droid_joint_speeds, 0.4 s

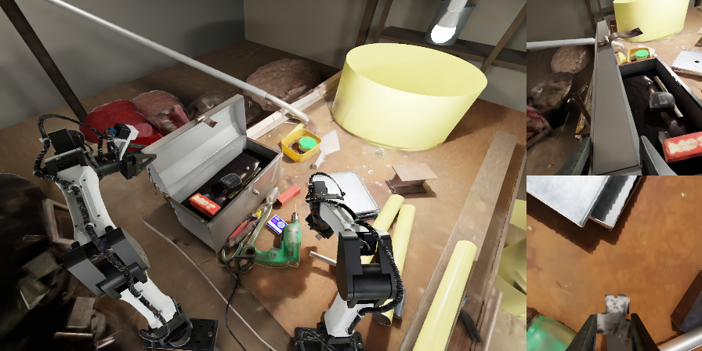R joints 6 98 66 -47 15 49, 344 -232 80, 20 -25 -95, -70 -71 3, 30. L joints 41 101 111 -61 67 60, 397 352 386, 78 -55 -30, -61 -77 -19, 43. Camera -96 -25 846, 68 3 -74, 6 -100 1

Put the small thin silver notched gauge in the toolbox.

[0.00, 0.00, 0.01, 0.00, 0.00, 0.00, 0.82, 0.00, 0.00, 0.00, 0.00, 0.00, 0.00, 0.79]
